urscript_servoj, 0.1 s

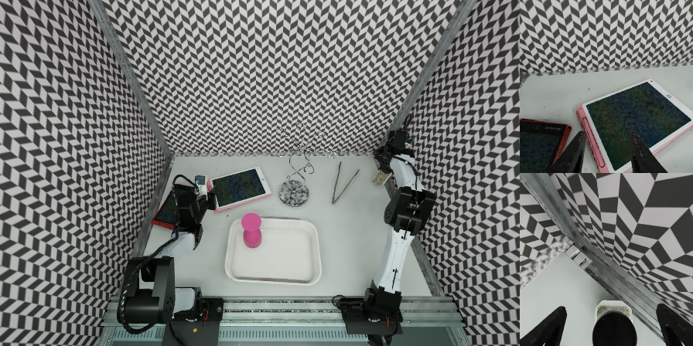R joints -16 139 130 -41 22 24, 573 -537 138, 46 -52 -72, -75 -66 0, 83. L joints 0 78 30 33 7 3, 404 281 174, 95 -13 -28, -14 -99 0, 39. Camera -108 69 910, 63 1 -78, 0 -100 -1
servoj([-0.2818, 2.4235, 2.2645, -0.7154, 0.3843, 0.4260]) # right
rq_move(25) # right
servoj([-0.0072, 1.3559, 0.5211, 0.5688, 0.1167, 0.0572]) # left
rq_move(146) # left

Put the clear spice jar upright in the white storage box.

servoj([-0.2744, 2.3491, 2.0507, -0.5330, 0.3864, 0.4225]) # right
rq_move(143) # left
